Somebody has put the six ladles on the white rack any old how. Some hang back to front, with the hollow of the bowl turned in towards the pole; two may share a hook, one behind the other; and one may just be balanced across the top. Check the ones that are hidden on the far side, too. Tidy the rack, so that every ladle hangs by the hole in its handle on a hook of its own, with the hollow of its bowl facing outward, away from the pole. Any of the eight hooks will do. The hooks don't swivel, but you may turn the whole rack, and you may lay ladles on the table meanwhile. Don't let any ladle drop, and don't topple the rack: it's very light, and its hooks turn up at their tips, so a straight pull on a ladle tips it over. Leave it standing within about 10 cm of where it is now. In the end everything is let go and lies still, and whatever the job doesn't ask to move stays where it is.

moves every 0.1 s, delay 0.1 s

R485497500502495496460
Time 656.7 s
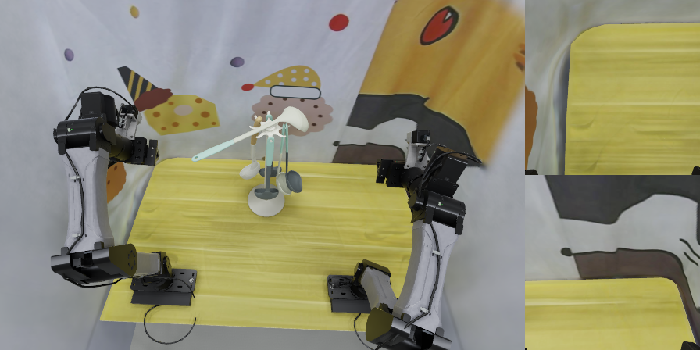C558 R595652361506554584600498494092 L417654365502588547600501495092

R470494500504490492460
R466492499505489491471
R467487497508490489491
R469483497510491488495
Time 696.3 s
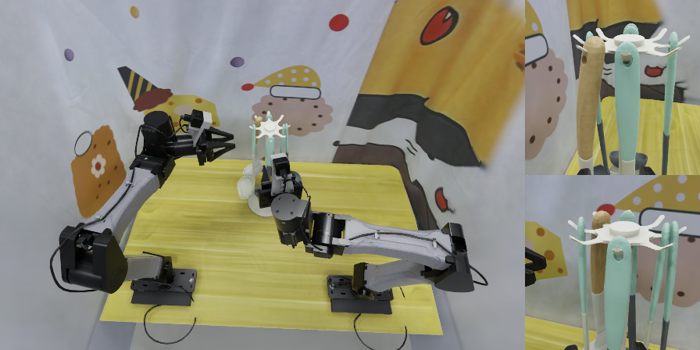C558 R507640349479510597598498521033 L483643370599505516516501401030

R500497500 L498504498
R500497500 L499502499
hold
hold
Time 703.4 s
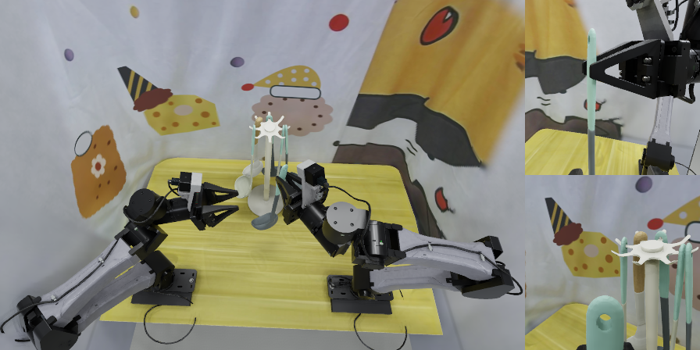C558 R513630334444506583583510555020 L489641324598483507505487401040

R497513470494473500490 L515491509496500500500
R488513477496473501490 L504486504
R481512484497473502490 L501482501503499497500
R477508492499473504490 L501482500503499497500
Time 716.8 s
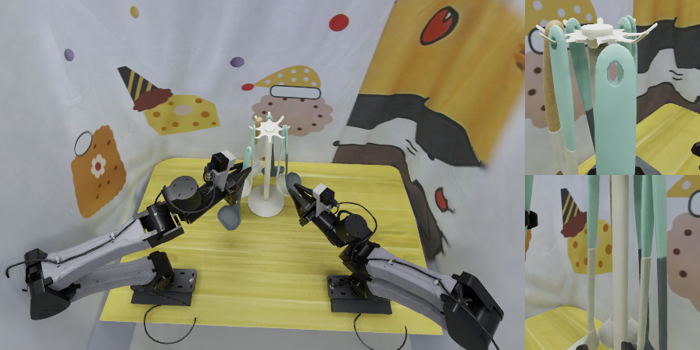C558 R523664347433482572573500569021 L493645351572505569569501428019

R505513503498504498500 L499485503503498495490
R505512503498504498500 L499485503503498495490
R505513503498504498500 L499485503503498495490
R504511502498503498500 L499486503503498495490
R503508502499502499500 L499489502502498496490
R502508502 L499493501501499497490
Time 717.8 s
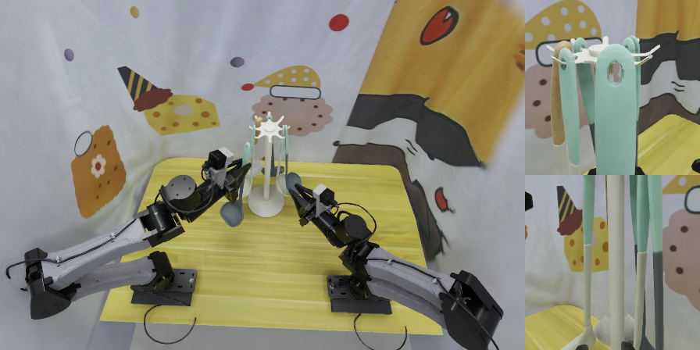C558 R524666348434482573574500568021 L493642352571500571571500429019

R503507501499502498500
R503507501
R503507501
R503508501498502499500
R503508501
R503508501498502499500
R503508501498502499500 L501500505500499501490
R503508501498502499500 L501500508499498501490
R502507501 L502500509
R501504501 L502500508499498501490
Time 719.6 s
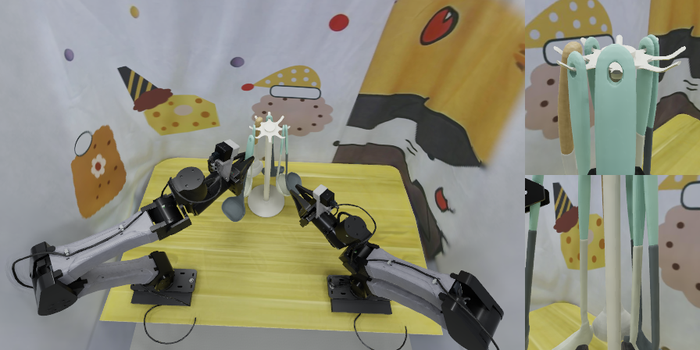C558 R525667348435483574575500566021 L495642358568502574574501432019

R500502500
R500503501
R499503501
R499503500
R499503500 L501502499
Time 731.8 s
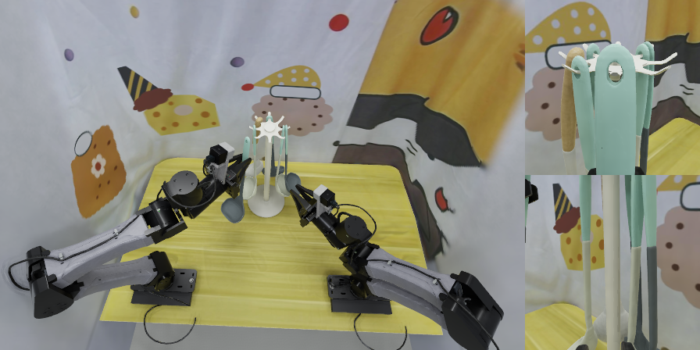C558 R525667348435483574575500566021 L493641355568500573573500432019

R500503501 L501502499
R499503500 L502503501499503501490
R499503500 L504504503499506502490
R499503500 L506504506498506503490
R499503501 L506504508498504503490
R499503500 L508504506498503503490
R500503501 L507502504498502502490
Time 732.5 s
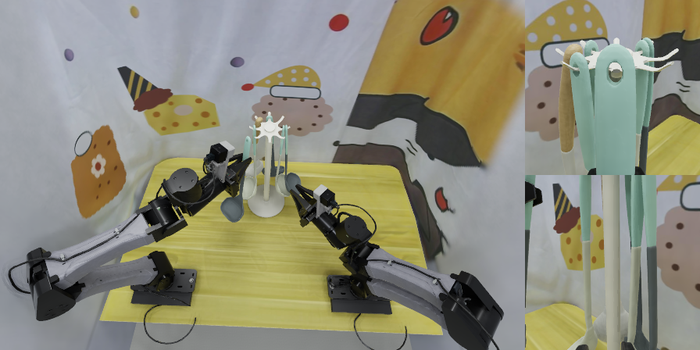C558 R525667348435483574575500566021 L493642356570501571571500430019

R500503501 L505498503
R499503500 L503497503
R499503500 L503497503
R499503500 L503497503
R499503500 L503497503
R499503500 L503497503
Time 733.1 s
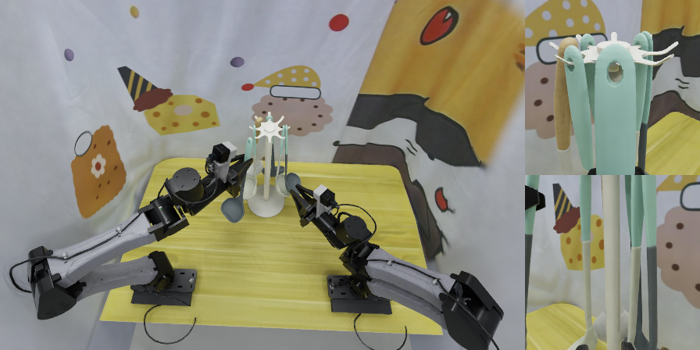C558 R525667348435483574575500566021 L494643357571502571571500429019

R500503501 L503497502
R500503501 L502498501
R499503500
R499503500 L500502501
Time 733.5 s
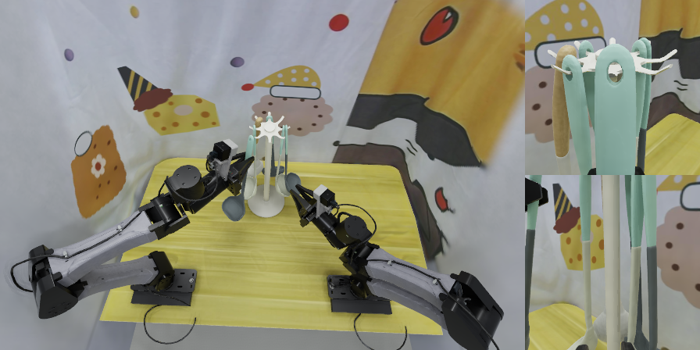C558 R525667348435483574575500566021 L495642357571502570570500429019

R499503500 L500502501
R500503501
R499503500
R499503500
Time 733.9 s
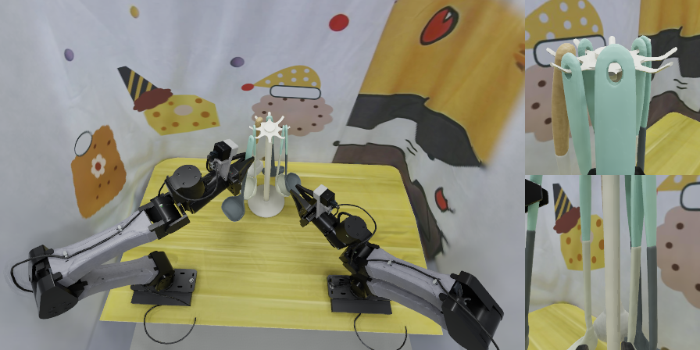C558 R525667348435483574575500566021 L495642357572503570570500428019

R499503500
R500503501
R500503501
R499503500
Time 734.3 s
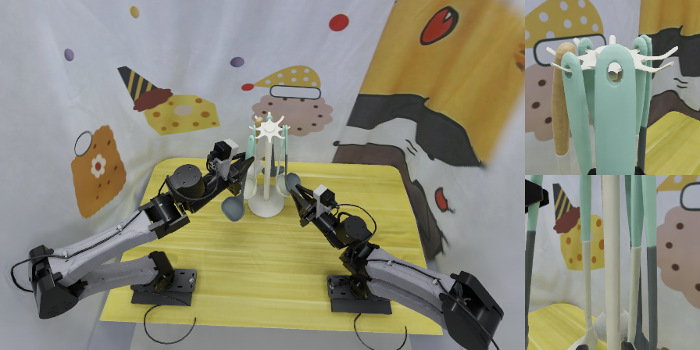C558 R525667348435483574575500566021 L495642357571503570570500429019

R499503500
R499503500
R500503501
R499503500
R499503500
R499503500
R500503501 L501500502
R500503501 L501500504
R499503500 L503501506500499501490
R499503500 L505500506
R499503500 L504499504
R499503500 L504500504500500501490
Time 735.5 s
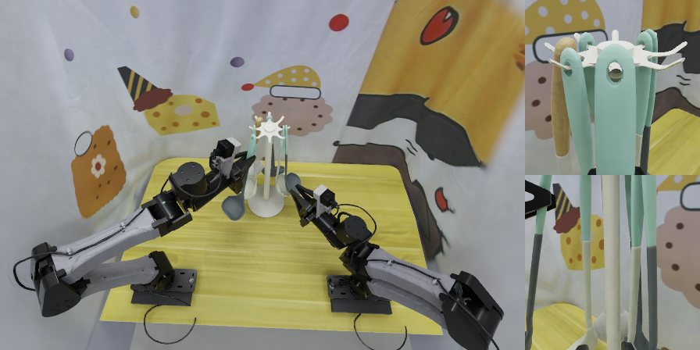C558 R525667348435483574575500566021 L496643359571505570570501429019

R499503500 L503500504
R499503501 L503500504
R500503501 L503503504499500501490
R500503500 L504503503
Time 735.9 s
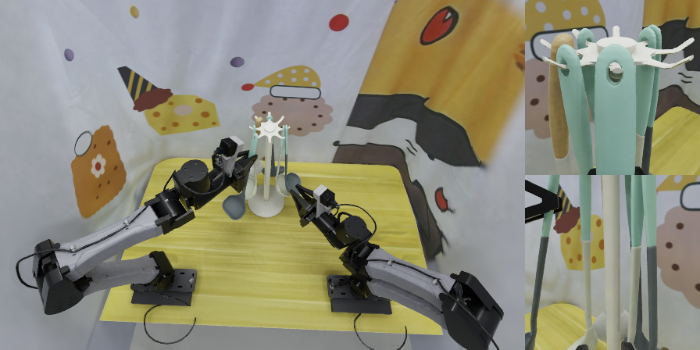C558 R525667348435483574575500566021 L497644361571507570571501429019

R499503500 L503501502
R499503500 L502501501
R500502501
R500503501
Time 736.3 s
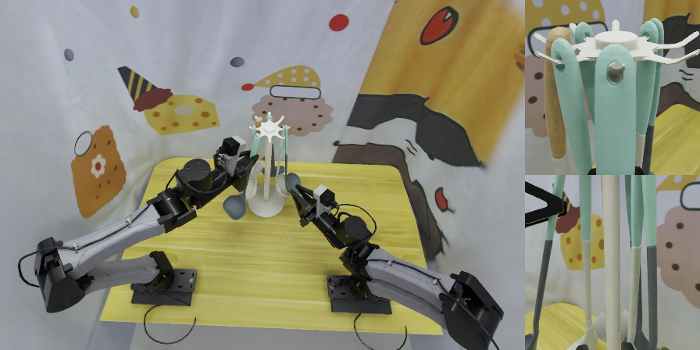C558 R525667348435483574575500566021 L498645361571508570570501429019

R499503500
R499503500
R499503500
R499503500
R499503500 L500498500
R500503501 L500498500
R500503501
R499503500
R499503500
R499502500
R499503501
R499502500
R499503500
R500502501
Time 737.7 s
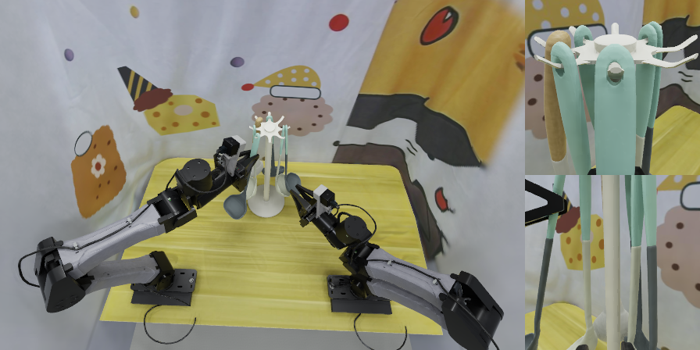C558 R525667348435483574575500566021 L498645361571507570570501429019

R500502501
R499503501
R499503500
R499502500
R499503500
R499503500
R499502500
R492503514498498496480 L500501500500500501514
R486503526496496493480 L500501500500500501512
R483499529496495493494 L500501500500500501509
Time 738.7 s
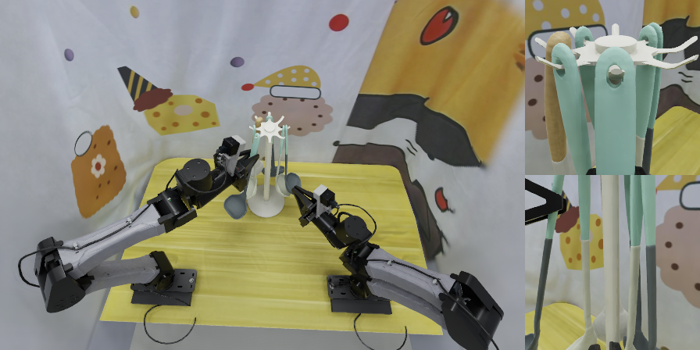C558 R525668349435485575575500566004 L498644361571507570570501429025

R483492518499494497500 L493501492501500499500
R488488503502493500500 L488501486502500498500
R492488499503494501500 L484502482502501498500
R494488500503496502500 L487503485
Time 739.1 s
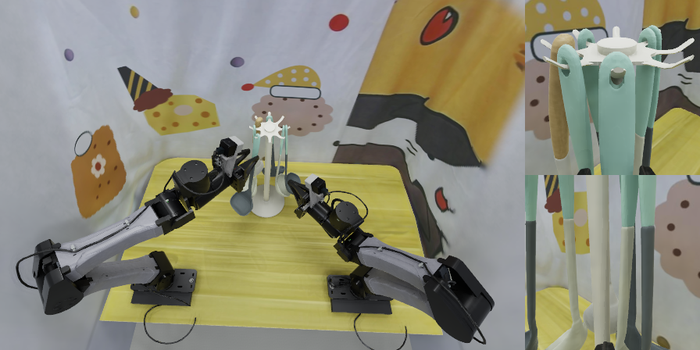C558 R522671356433493574574499567000 L496644360571505570570500429030

R494488500502497502500 L490505488501501499500
R495487501502497502500 L493510489
R495487501503497502500 L493513488
R495487501503497502500 L493510488500501500500
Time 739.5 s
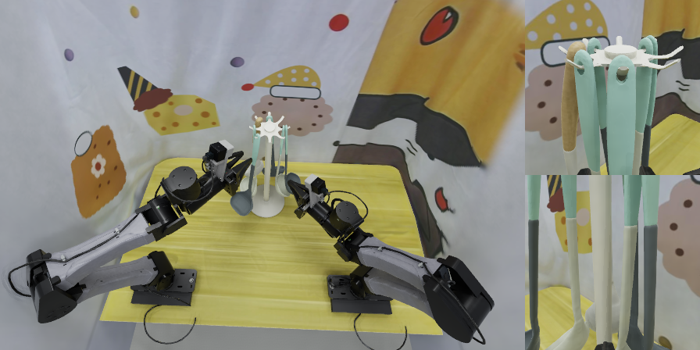C558 R522671355432494573573499568000 L492642357571501570570500429030

R495487501503498502500 L493510489
R496487501503498502500 L494512489
R496487501503498502500 L495511490499501501500
R496487501502498502500 L496512491
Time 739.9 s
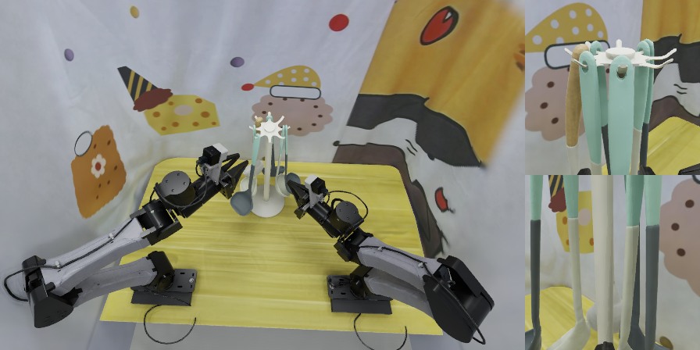C558 R522671355432494573573499568000 L490641354571497570570499428030

R496487501502498502500 L497514494498501502500
R496487501502498502500 L499514496498501503500
R496487501503498502500 L500514496498501503500
R496487501503498502500 L501513496498501503500
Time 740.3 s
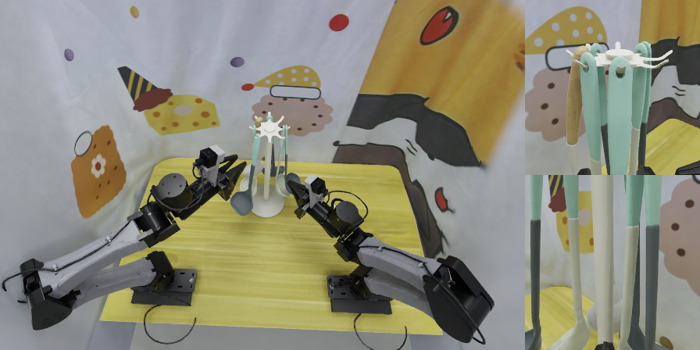C558 R522671355432493573573499568000 L489641354572497570570499428030

R496488501502498502500 L501513496498501503500
R496489501502498502500 L500513496498501503500
R496489501502498501500 L500513496498501503500
R496490501 L500513496498501503500
R497490501 L500513496498501503500
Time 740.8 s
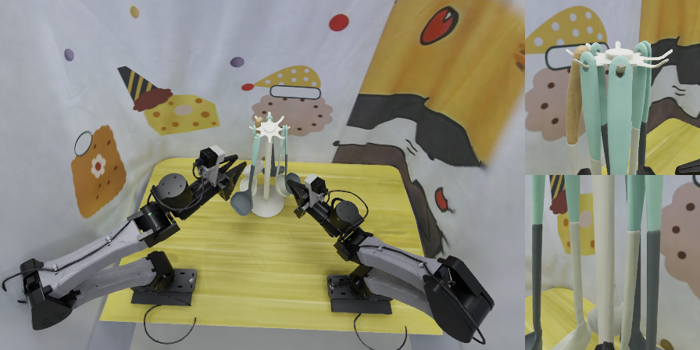C558 R521670355432493573573499568000 L489641354572497570570499428030

R497491501 L500513496498501503500
R497492501 L501511497498501503500
R497492501 L501509498
R497492502 L501507499
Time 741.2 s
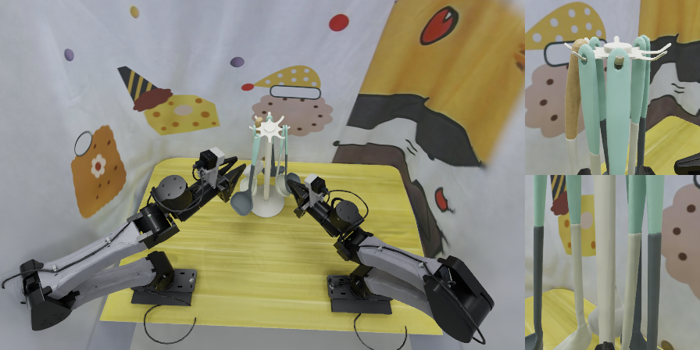C558 R521670355431492572573499569000 L489642353572498570570499428030

R497492501 L501507499
R497492502 L501507499
R497492501 L501507499
R497492501 L501507499
R497492501 L501507499
R497492502 L500506499
R497492502 L500504500
R498494501 L499502500
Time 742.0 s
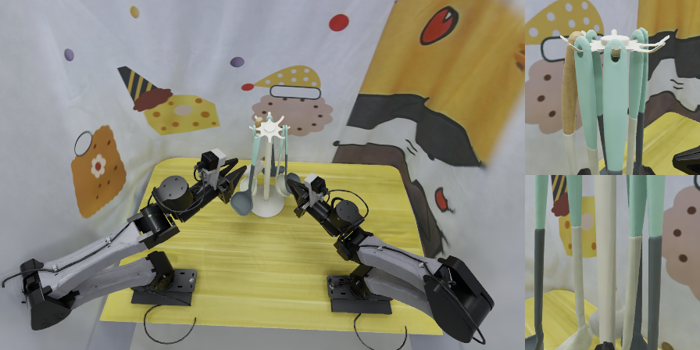C558 R521669355431492572572499569000 L489644353572499569569500428030

R498497501
R499498501
R498498501
R499498501
R490498509499499499500
R481498517498499498500
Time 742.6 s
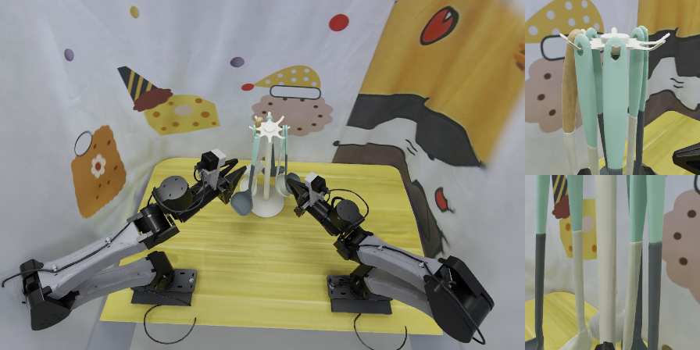C558 R521668356431491572572499569000 L489644353572500569569500428030

R475497522497499498500
R475495521498498498500
R478493518
R478496517499498499500
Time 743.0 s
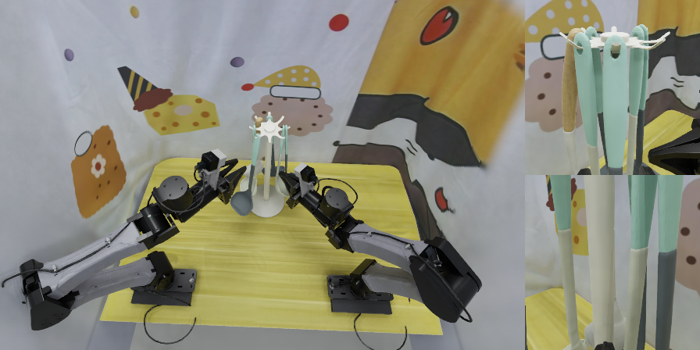C558 R515669363431497572572499569000 L489644352572500569569500428030

R483499510
R489497504500498500531
R494497500501499501531
R495498499500499500521
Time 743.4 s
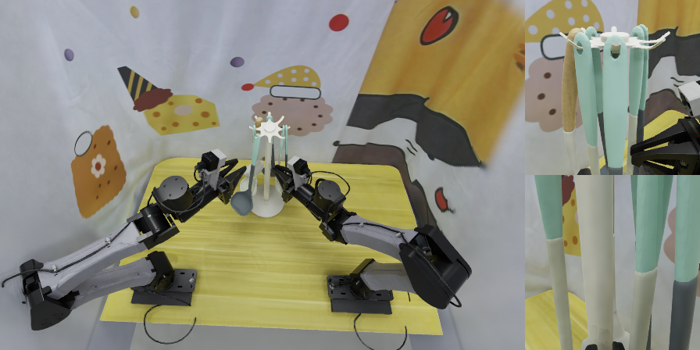C558 R511669366430498571571500570030 L489644352572500569569500428030

R496498500
R496498500
R496498501
R493498504
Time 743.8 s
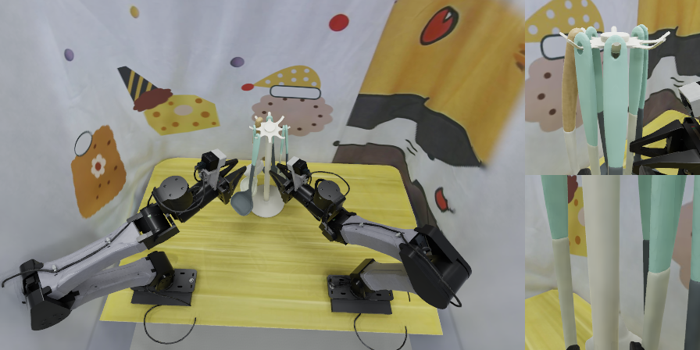C558 R511669366430498571571500570031 L489644352572500569569500428030

R490499508
R488501510
R489501510
R491499509
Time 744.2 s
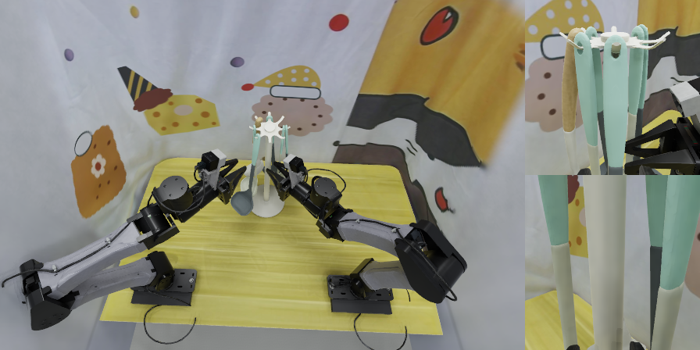C558 R508669368429499570570500571031 L489644352572500569569500428030

R492498508500500500500
R492497508
R492497508
R493499507
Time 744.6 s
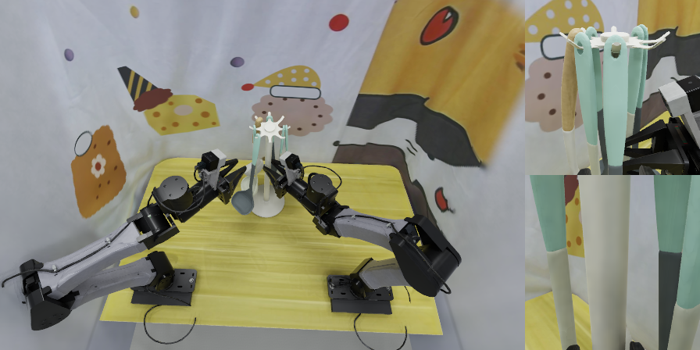C558 R506668370429499570570500571031 L489644352572500569569500428030

R495500505
R496500503
R497500503500500500477
R497500502500500500477
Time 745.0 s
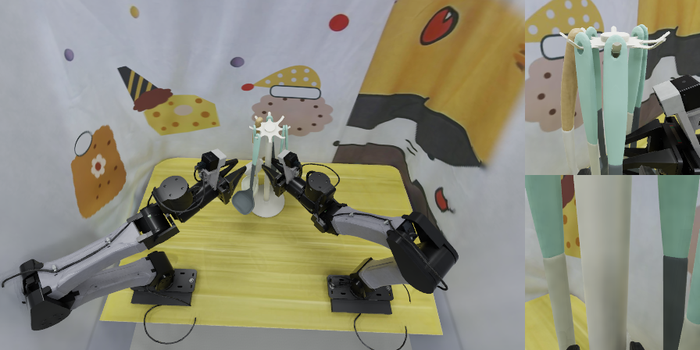C558 R505668371429500570570500571025 L489644352572500569569500428030

R498500502500500500489
R497500502500500500490
R497500502500500500490
R497500502500500500490
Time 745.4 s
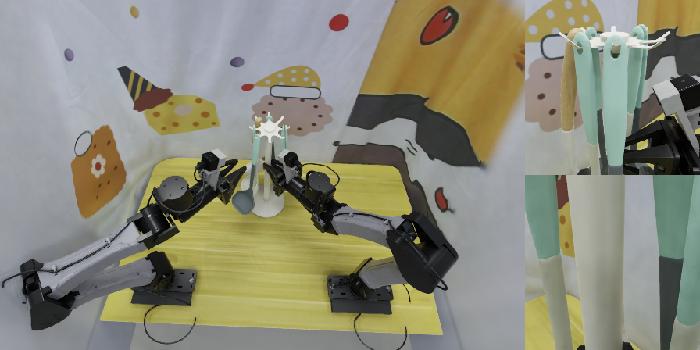C558 R505668372429500571571500571019 L489644352572500569569500428030

R497500501
R497500501
R497500501
R497500501
R497500501
R497500501
R497500501
R497500501
R498500500
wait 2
R499500500500506500490
R500500500500513500490
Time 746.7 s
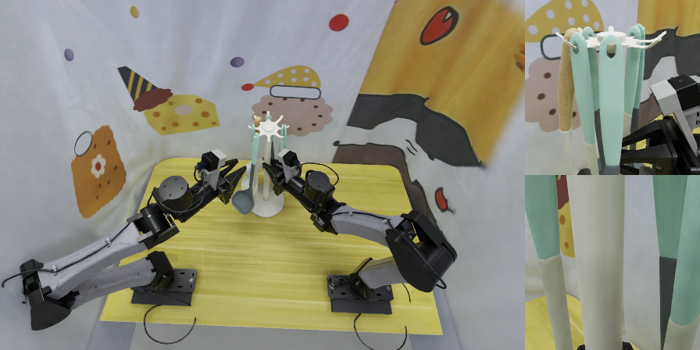C558 R505668372430500571571500570019 L489644352572500569569500428030

R501500501501520500490
R504500504501524500490
R507500506501526500490
R510500508501527500490
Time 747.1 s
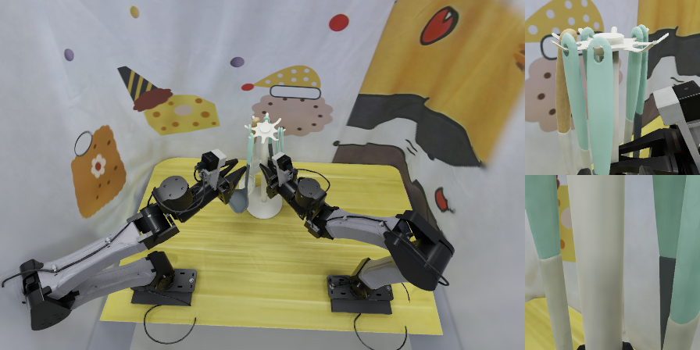C558 R503668370441500580580500559019 L489644352572500569569500428030

R513500509501529500490
R516501510501530499490
R519501511501532499490
R521500511501532499490
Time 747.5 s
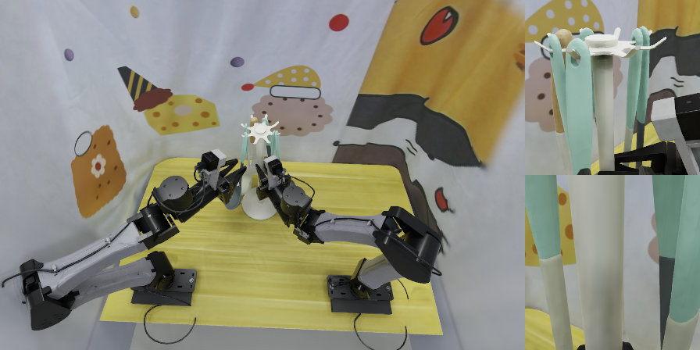C558 R500668370457499590590500543019 L489644352572500569569500428030

R522500511501526499490
R524500510501520498490
R524500509501515498490
R522500508501513497490
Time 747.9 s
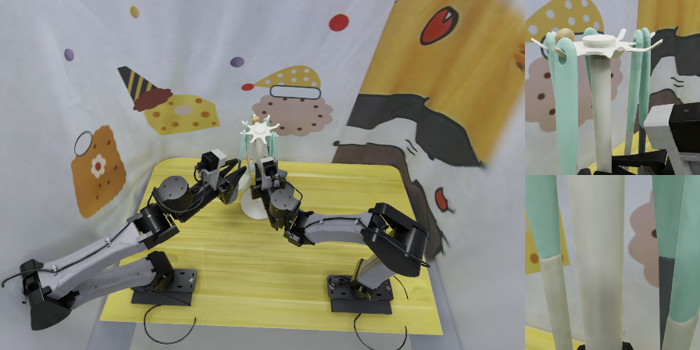C558 R501668371473499596596500527019 L489644352572500569569500428030

R518500507501510497490
R516500506501509497490
R515500506501508498490
R515499506501508498490
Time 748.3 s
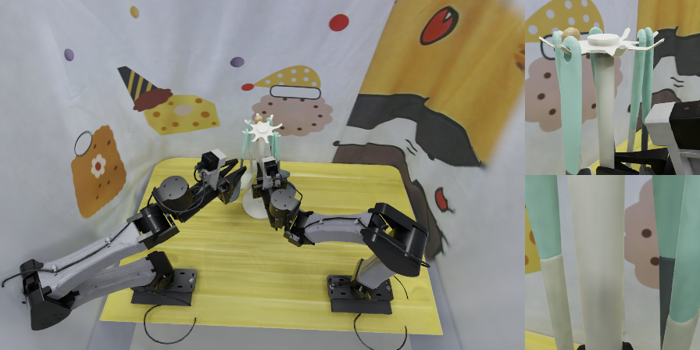C558 R502668371475499597597500525019 L489644352572500569569500428030

R515499506501508498490
R515500506501508498490
R515500506501508498490
R515500506501508497490
R515499506501508498490
R515499506501508498490
R515500506501508498490
R515500506501508498490
R515499506501508498490
R515500506501508497490
R515500506501508498490
R515499506501508498490
R515499506501508498490
R515500506501508498490
R515500506501508498490
R515500506501508497490
R515500506501508497490
R515500506501508498514
R515500506501508498509
R515500506501508498506
R513499505501506499500
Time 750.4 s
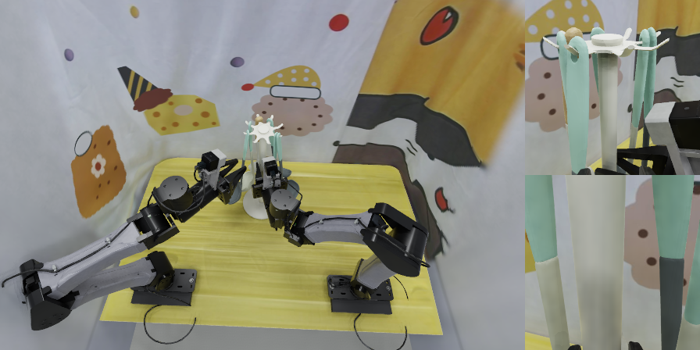C558 R502668371477499597597499523029 L489644352572500569569500428030

R511499505501505499500
R510499505501505499500
R510499504501505499500
R509499492500500501500
